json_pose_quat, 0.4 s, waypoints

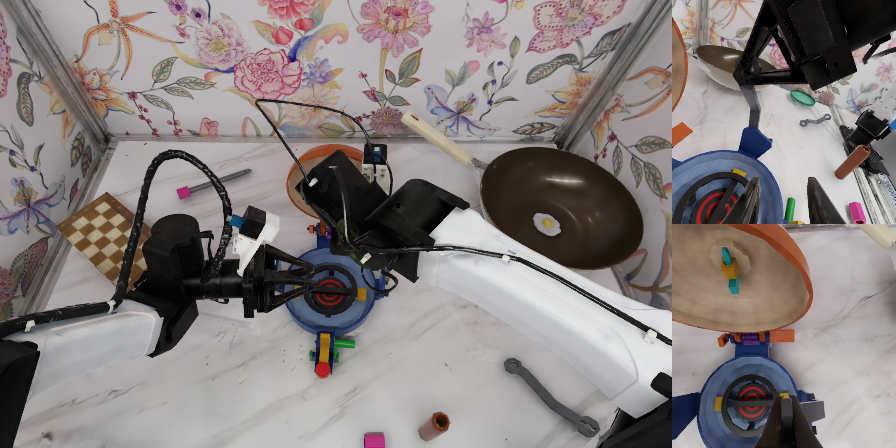R 354 -49 201, 64 -7 -77, -9 -100 2, 6. L 288 45 168, 10 -99 -11, -93 -13 35, 35. Camera 8 8 696, 58 -1 -81, 0 -100 1
{"right": {"position": [0.354, -0.049, 0.201], "rotation": [0.023, 0.940, -0.039, 0.339], "gripper": 0.006}, "left": {"position": [0.288, 0.045, 0.168], "rotation": [0.529, 0.634, -0.393, 0.405], "gripper": 0.035}}

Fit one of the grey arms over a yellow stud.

{"right": {"position": [0.269, -0.044, 0.180], "rotation": [-0.005, 0.885, -0.060, 0.461], "gripper": 0.005}, "left": {"rotation": [0.530, 0.634, -0.392, 0.404], "gripper": 0.036}}
